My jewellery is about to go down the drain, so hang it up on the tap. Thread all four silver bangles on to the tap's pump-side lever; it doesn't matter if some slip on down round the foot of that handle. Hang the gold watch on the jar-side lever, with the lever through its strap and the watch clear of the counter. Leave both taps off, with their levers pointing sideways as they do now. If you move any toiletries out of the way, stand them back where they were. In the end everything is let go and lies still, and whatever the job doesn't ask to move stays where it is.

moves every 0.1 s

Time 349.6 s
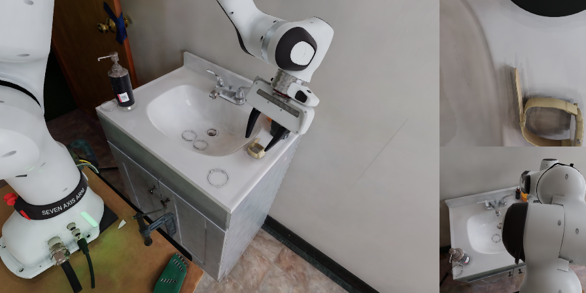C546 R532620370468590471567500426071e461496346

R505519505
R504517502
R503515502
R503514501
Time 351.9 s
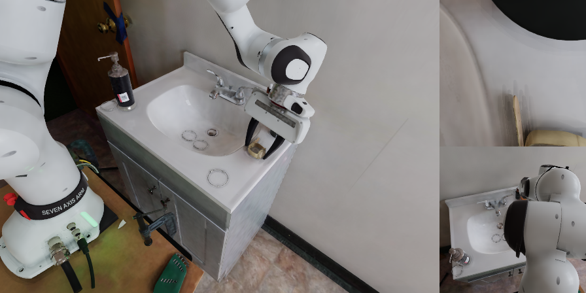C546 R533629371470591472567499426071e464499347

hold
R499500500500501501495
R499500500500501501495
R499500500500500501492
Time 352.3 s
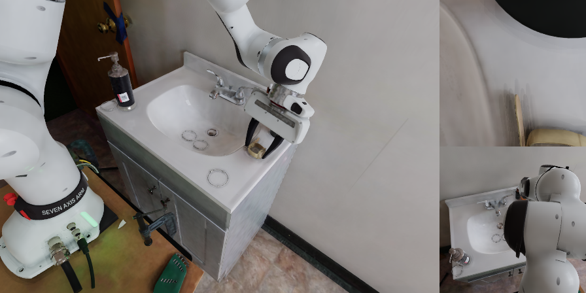C546 R532629371470591473567500426065e464499347

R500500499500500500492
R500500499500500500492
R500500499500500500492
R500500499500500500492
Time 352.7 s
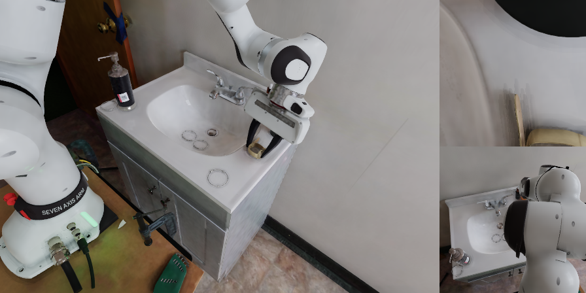C546 R532629371470591473567500426056e464499347

R500500500500500500492
R500500500500500500495
R500500500500500500495
R500485500500500500506
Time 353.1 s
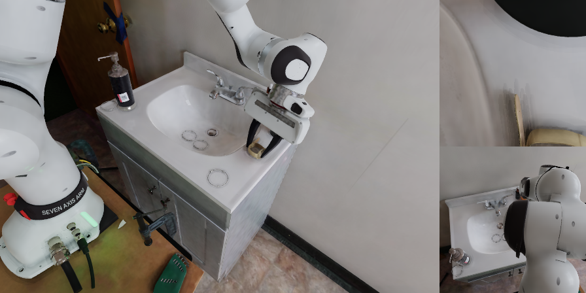C546 R532629371470591473567500426056e464499347

R500470500
R500456500
R500446500
R500458500
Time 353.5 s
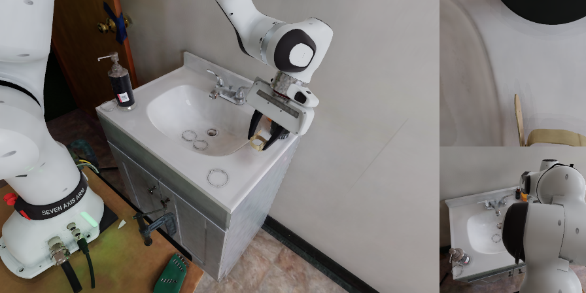C546 R532618371470591473566500425056e460495345

R500474500
R500490500
hold
R500503499
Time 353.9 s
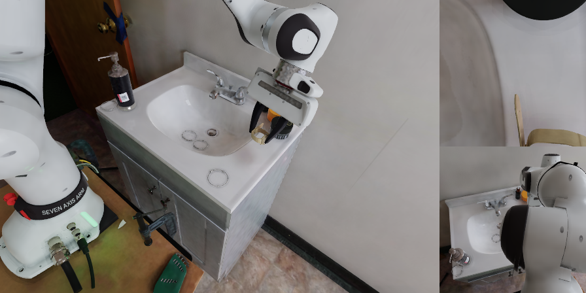C546 R532613371470592473566500425056e458492344

R500503500
R501502500
R502502501
R502502501
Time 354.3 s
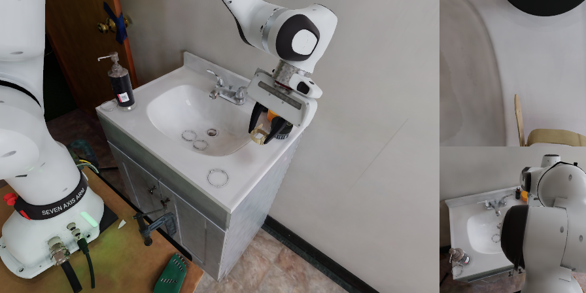C546 R532613371470591473566500425056e458493344

R503501501
R503501501
R503500501
R503499501
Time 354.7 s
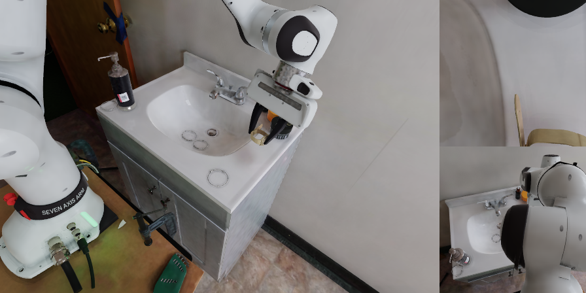C546 R532614371470591473567500425056e458493344

R502499501
hold
hold
hold
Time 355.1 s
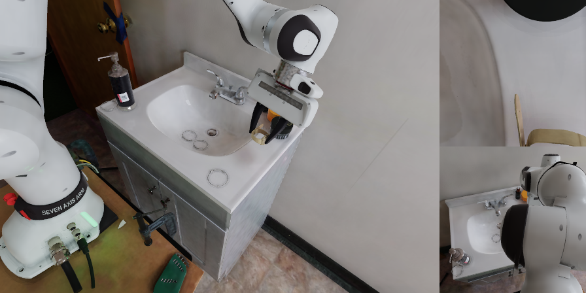C546 R532614371470591473567500426056e459493344

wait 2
R500491503505494500500
R500481507510488499500
R500475514515483498500
R498472520518482496500
